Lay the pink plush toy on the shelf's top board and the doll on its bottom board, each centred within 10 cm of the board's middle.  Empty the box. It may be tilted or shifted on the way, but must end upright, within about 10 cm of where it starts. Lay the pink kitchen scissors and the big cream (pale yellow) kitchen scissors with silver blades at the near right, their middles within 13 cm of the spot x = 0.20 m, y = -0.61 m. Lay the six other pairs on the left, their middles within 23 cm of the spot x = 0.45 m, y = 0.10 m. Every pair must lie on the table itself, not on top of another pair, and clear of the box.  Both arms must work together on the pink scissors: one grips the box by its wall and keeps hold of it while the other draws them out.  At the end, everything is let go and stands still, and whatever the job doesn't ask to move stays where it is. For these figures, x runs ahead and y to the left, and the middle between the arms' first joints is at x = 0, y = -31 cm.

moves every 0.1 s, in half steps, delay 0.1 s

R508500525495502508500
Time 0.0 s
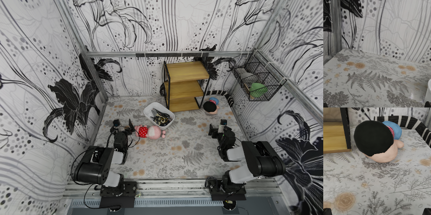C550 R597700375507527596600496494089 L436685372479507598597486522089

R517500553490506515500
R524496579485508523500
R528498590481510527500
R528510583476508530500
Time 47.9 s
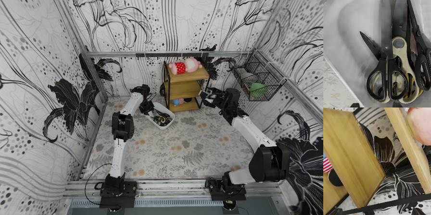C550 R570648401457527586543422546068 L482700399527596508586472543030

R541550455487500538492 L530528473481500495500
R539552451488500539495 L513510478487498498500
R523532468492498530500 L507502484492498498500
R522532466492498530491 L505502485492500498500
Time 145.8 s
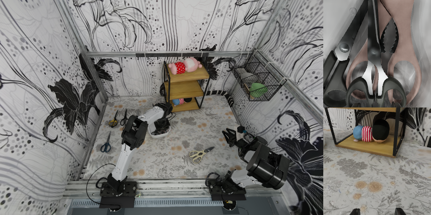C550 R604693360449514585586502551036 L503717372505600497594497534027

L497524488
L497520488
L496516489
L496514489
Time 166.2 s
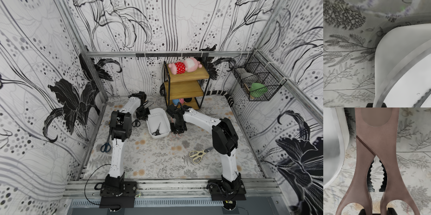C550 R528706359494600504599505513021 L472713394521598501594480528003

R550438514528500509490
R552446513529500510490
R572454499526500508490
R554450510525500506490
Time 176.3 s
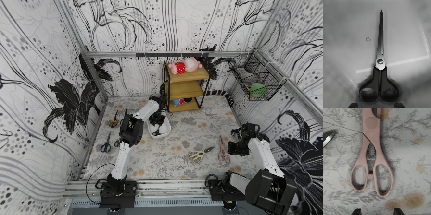C550 R607702326498599513599504488033 L492709377499600494598500478033

L505550509
L504534511
L504532511
L505530509
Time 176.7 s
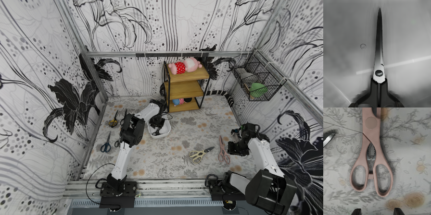C550 R607702326498599513599504488033 L493716376499600495597499477033

L503534505
L501534502
L501534502
L501534502
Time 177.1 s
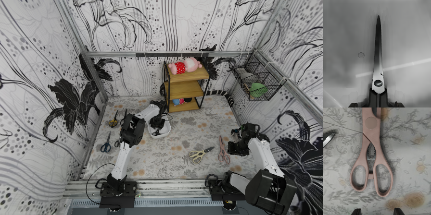C550 R607702326498599513599504488033 L493718377500600496597499477033

L501534502
L500534500
L498534497
L498530497496502505500
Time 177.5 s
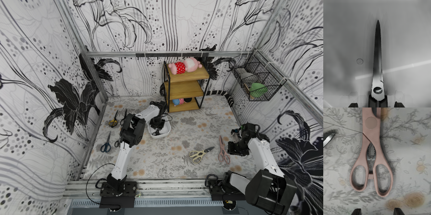C550 R607702326498599513599504488033 L493720377501600498597499477033

L498526497496502505500
L499524498496502505500
L498524497495500503500
L498524497
L498524497
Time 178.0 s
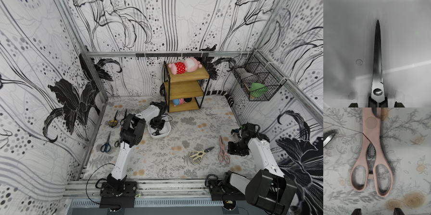C550 R607702326498599513599504488033 L493721377500600498597499477033

L499522498
L500512500
L501502502
L501504502
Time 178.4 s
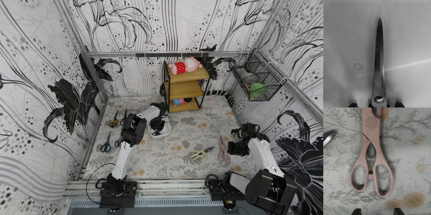C550 R607702326498599513599504488033 L493723377499600496597500477033

L501504502
hold
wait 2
L500502500500500500467
L500502500500500500467
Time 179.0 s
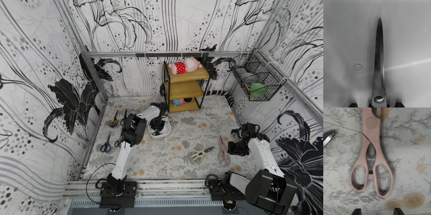C550 R607702326498599513599504488033 L493723377499600496597500477027

L502502499500500500480
L503502498499500498480
L503502498499500498480
L503502498
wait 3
L502478499503500498490
L502452499509500495490
L502418499512500493490
L502382499518500492490
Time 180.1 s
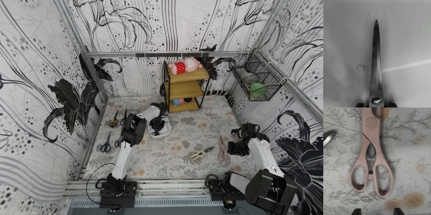C550 R607702326498599513599504488033 L493723377498600496597501477021

L501348502522500489490
L500326500523500488490
L497360499518500492490
L468392489511494496490
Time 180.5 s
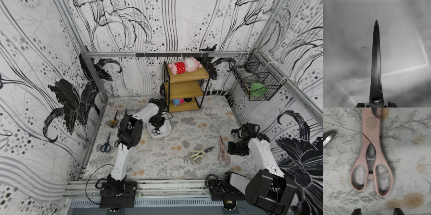C550 R607702326498599513599504488033 L494709378503600504597498476021

L435424473503490501490
L418436467499488503490
L401442466499484503490
L397446471501484502490
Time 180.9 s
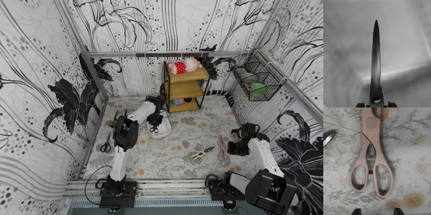C550 R607702326498599513599504488033 L488703375502600504598498480021

L397454468503484501490
L403466467503486501490
L406478467504486500490
L411484471507488500490
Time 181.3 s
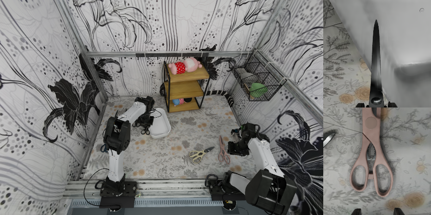C550 R607702326498599513599504488033 L475702371500600500599499488021

L416494476507490500490
L421502477509490499490
L424508478509490499490
L426514477509490499490
